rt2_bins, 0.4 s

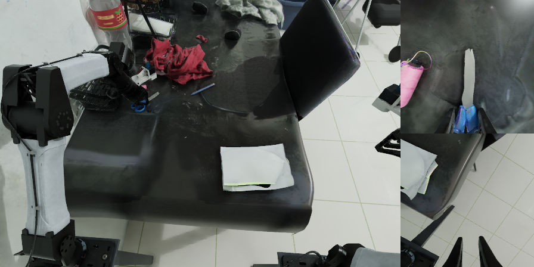R 258 -420 193, 28 18 -94, 52 -85 -1, 21. L 521 246 15, 26 -21 -94, -61 -80 1, 29. Camera 3 -30 615, 53 6 -84, 7 -100 -3

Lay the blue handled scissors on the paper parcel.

0 128 128 128 128 128 128 197 95 82 165 129 131 106 254
